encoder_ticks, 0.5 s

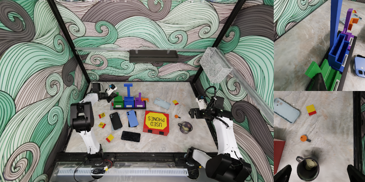R joints -20 64 58 -54 -11 -21, 266 -367 190, 52 2 -85, 6 -100 1, 93. L joints 8 110 74 -20 52 49, 456 230 131, 44 -74 -51, -86 -52 0, 0. Camera -120 60 894, 64 0 -77, 0 -100 1
1821,2780,2707,1428,1919,1811,93,2135,3301,2891,1816,2638,2610,0

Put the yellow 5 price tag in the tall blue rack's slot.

1821,2780,2707,1428,1919,1811,93,2175,3173,2780,1639,2533,2348,11
